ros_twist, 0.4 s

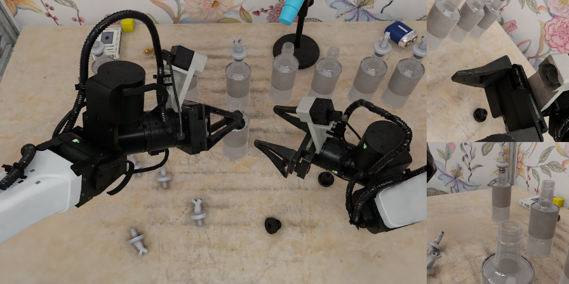R 370 -64 138, 46 89 1, 89 -46 2, 74. L 336 6 212, 38 -87 -31, -60 -49 63, 27. Camera -8 0 705, 52 5 -85, 3 -100 -4

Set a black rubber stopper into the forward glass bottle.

right_twist: {linear: {x: -0.002, y: -0.001, z: 0.003}, angular: {x: 0.00, y: 0.00, z: 0.01}}
right_gripper: {position: 0.075}
left_twist: {linear: {x: 0.070, y: -0.016, z: 0.020}, angular: {x: 0.78, y: -0.69, z: -0.68}}
left_gripper: {position: 0.008}
